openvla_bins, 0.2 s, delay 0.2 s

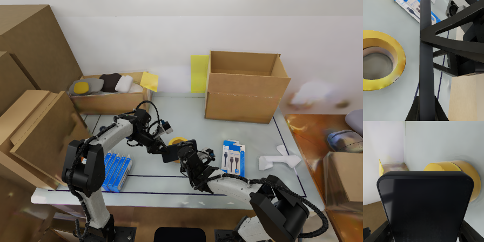R 9 137 837, -23 -31 92, 15 92 35, 79. L -66 136 825, 77 52 37, 23 30 -92, 14. Camera 850, -1 -66 -75

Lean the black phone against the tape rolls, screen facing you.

128 127 127 128 128 128 119 128 128 128 128 128 128 0
